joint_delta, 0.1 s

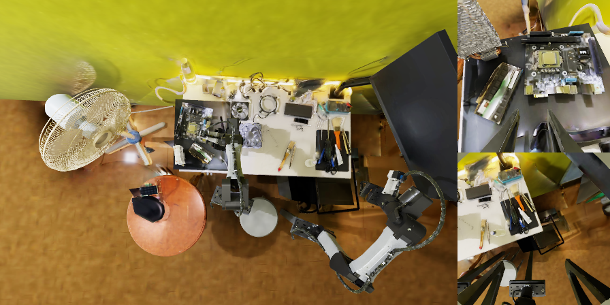R joints -13 78 98 -83 -7 -12, 281 -264 925, 46 1 -89, 2 -100 -1, 93. L joints 22 95 56 -40 -38 -72, 251 435 698, -9 63 -77, 99 14 1, 42. Camera 124 300 1834, 8 3 -100, 37 -93 1

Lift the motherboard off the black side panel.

L501508498498477494499
